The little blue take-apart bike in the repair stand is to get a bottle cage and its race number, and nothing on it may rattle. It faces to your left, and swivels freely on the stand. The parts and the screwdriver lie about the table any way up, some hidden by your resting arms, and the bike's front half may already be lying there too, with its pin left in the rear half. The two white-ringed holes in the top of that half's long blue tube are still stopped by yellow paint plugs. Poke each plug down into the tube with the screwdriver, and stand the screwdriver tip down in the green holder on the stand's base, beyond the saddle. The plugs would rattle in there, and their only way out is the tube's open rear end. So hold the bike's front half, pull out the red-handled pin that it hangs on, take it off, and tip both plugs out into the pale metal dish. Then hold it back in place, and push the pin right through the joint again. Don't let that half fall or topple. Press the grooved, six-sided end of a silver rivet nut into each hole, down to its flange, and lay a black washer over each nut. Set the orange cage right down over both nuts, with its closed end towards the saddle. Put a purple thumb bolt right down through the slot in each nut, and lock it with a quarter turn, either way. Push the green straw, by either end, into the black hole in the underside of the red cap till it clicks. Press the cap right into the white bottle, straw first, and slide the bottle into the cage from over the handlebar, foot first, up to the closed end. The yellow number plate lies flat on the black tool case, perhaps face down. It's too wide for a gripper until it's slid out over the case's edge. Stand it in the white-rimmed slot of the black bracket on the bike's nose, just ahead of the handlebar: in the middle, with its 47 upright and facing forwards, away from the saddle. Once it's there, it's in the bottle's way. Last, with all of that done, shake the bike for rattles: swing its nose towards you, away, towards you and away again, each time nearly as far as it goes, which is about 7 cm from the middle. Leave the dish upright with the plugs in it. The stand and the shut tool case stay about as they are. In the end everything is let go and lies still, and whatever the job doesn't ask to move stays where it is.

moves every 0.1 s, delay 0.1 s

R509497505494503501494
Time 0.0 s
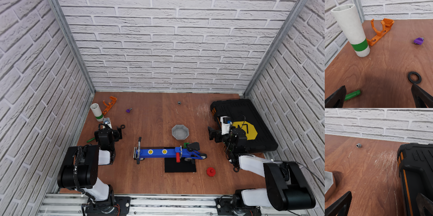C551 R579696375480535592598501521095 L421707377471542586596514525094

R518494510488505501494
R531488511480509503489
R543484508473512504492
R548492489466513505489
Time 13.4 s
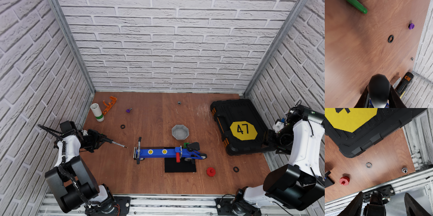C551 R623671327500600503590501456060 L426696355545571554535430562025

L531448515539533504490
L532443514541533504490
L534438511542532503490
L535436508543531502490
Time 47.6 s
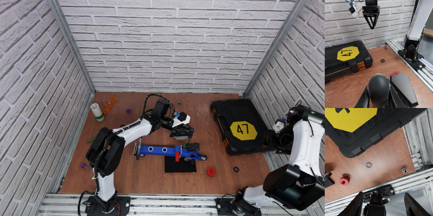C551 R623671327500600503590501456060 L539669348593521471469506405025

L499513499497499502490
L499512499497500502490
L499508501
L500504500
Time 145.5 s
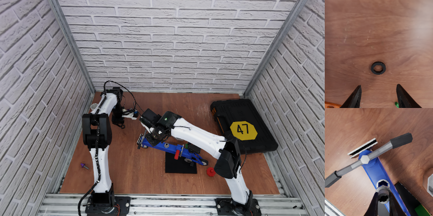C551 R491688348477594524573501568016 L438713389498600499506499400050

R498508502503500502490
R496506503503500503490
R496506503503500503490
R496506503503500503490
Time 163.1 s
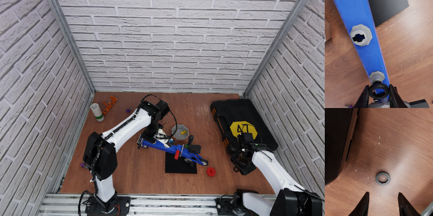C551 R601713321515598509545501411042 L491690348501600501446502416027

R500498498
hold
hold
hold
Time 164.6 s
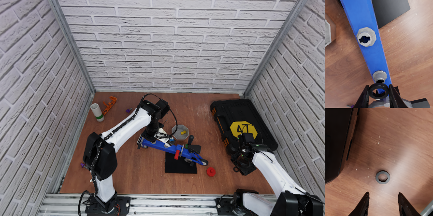C551 R601712321515598509544502410042 L492689349503600502446503416027

L499510498496501503490
L499510498496501503490
L499509498497501503490
L499505498
L499502499
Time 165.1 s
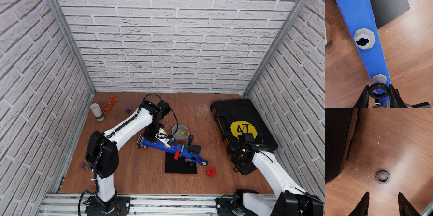C551 R601712321515598509544502410042 L492692348501600499446500416027

hold
hold
hold
L499502501
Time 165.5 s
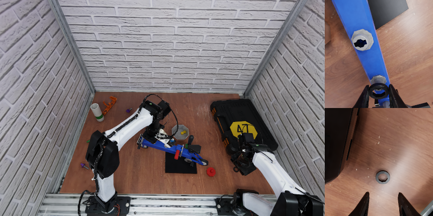C551 R601712321515598509544502410042 L492692348501600499445499416027

L499503501
L499505501
L500506501
L499508501500500499490
L499509501
L499508500
L501505501
L501504501
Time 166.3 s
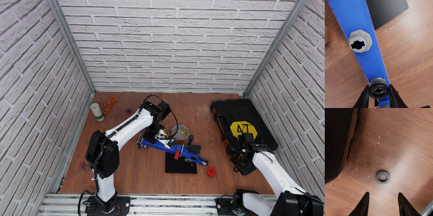C551 R601712321515598509544502410042 L492693348500600499445499417027

L500504500
L500504500
L500503500
hold
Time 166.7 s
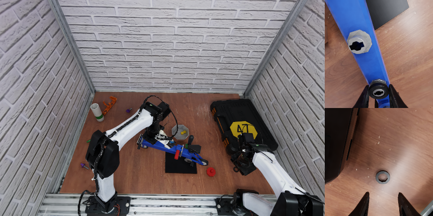C551 R601712321515598509544502410042 L492694348500600498445499417027

hold
hold
hold
hold
L500501500
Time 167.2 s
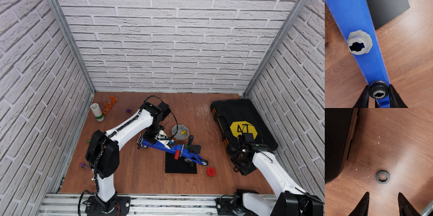C551 R601712321515598509544502410042 L492694348501600498445499417027

L499503501499499499490
L499503501499499499514
L499501501499499500512
L499501500500500500511
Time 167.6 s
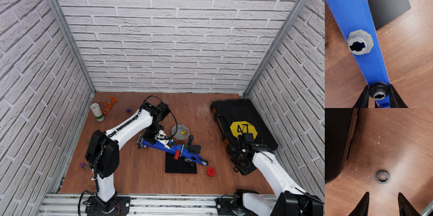C551 R601712321515598509544502410042 L492695348502600498446499416039

hold
hold
hold
L498484500
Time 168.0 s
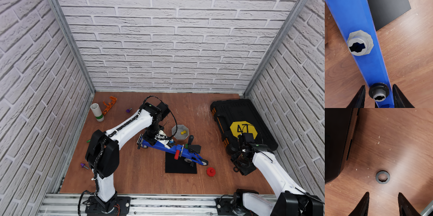C551 R601712321515598509544502410042 L492695348502600497445499416039

L498469500
L498470500
L497481499
L494495495497500503500
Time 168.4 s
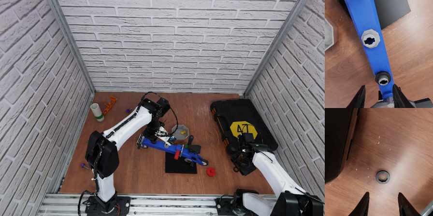C551 R601712321515598509544502410042 L493688349504600500445502416039

L495498495497500503500
L497497498
L498497500
L499498501
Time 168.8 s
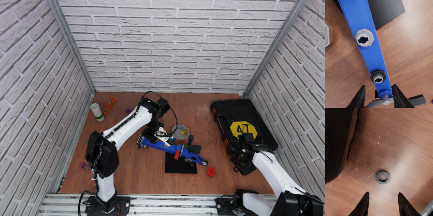C551 R601712321515598509544502410042 L492687348503600498445500416039

L499501500
L499503500
L499503501
L499501501
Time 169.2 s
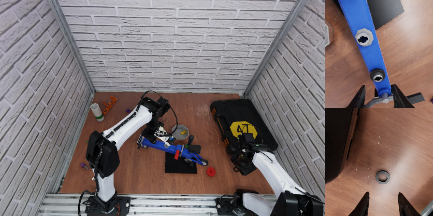C551 R601712321515598509544502410042 L492687348502600497445498416039

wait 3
R501508501499502500500
R503514501499503499500
R503518501499503499500
R504520499499504499500
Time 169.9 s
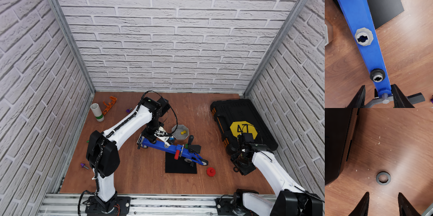C551 R601714321515599508544501410042 L491688348501600497445498416039

R504517500500504499500
R505515501500503499500
R504512501500503499500
R504512500
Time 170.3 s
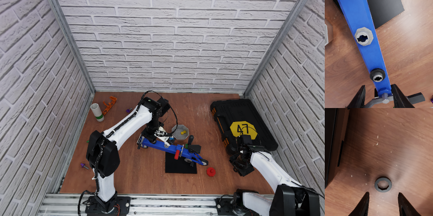C551 R602718321515599508542501409042 L491688348501600497445498416039

R504512499
R504513498
R504512498
R503509498
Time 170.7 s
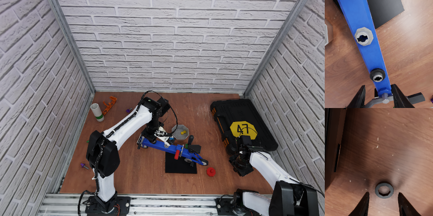C551 R602720322515598509542501409042 L491688348501600497445498416039

R503507497
R502506497
R502506495
R502505495
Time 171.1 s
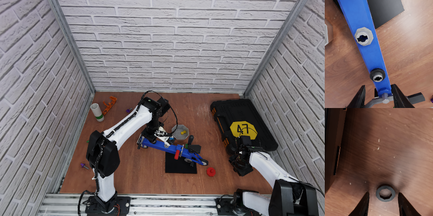C551 R603721322515598509541502409042 L491688348501600497445498416039

R502505495
R502504496
R501503498
hold
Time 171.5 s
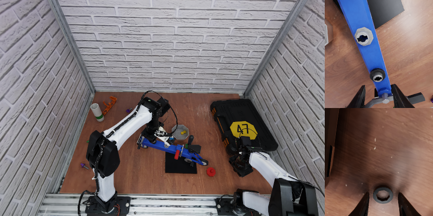C551 R603722321516598508541501409042 L491688348501600497445498416039

hold
R500500500500500500460
R500500499500500500460
R500500499500500500474
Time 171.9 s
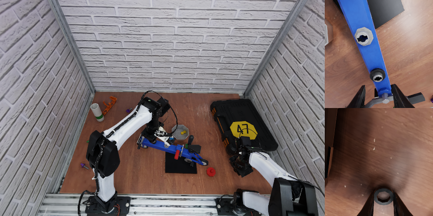C551 R603722321516598507541500409027 L491688348501600497445498416039

R500500500500500500474
R500500500500500500474
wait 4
R500491500 L498496512503493497500
R500483499 L497491524505487495500
R487470505500494502490 L494483542508477491500
R474459511500488505490 L494479553509469488500
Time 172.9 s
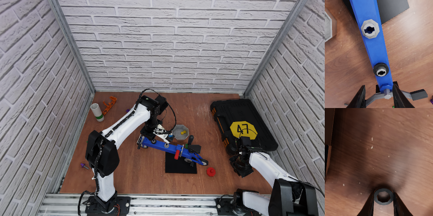C551 R603720321516598507541500409027 L489684354505600502454504411039

R458456518499479507490 L494482557509465487500
R447459518497474510490 L495487556507463486500
R447460521496472509490 L496491551507462487500
R450459525496471507490 L495492549507461487500
